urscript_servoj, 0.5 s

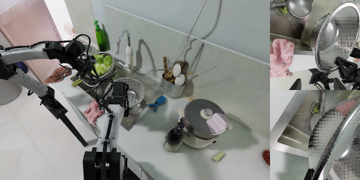R joints 38 67 53 -47 2 -93, 230 -140 142, 40 26 -88, 67 58 47, 11. L joints -31 70 66 -49 21 -66, 240 90 220, 29 -60 -75, 34 -66 67, 45. Camera -53 -462 812, 48 41 -77, 64 -77 -1
servoj([0.6609, 1.1772, 0.9254, -0.8249, 0.0404, -1.6181]) # right
rq_move(226) # right
servoj([-0.5495, 1.2264, 1.1576, -0.8523, 0.3677, -1.1460]) # left
rq_move(132) # left

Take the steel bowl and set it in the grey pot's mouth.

servoj([0.6606, 1.1805, 0.9386, -0.7790, -0.0374, -1.6341]) # right
rq_move(255) # right
servoj([-0.5495, 1.2264, 1.1576, -0.8523, 0.3691, -1.1460]) # left
rq_move(131) # left
